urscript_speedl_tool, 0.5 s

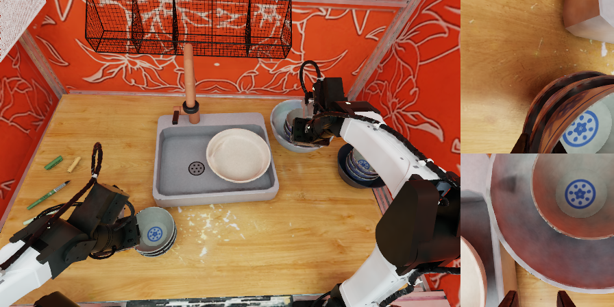R 240 576 454, -12 89 44, 99 14 -1, 32. L -198 643 178, 20 93 30, 94 -27 21, 17. Camera 717, 5 83 56, 100 -7 0

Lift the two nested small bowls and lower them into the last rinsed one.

speedl(in_tool([0.093, 0.104, 0.011, 0.01, 0.01, -0.03]), a=5) # right
rq_move(165) # right
speedl(in_tool([0.000, 0.000, 0.000, 0.00, 0.00, 0.00]), a=5) # left
rq_move(255) # left
